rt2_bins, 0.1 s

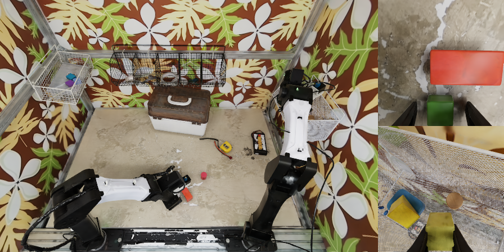R 419 -519 327, 29 -68 -67, -92 -40 1, 29. L 173 8 16, 18 -26 -95, -83 -55 0, 57. Camera -108 -60 898, 62 0 -78, 0 -100 0

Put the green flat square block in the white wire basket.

0 128 128 128 128 127 128 255 128 128 128 128 128 128 113
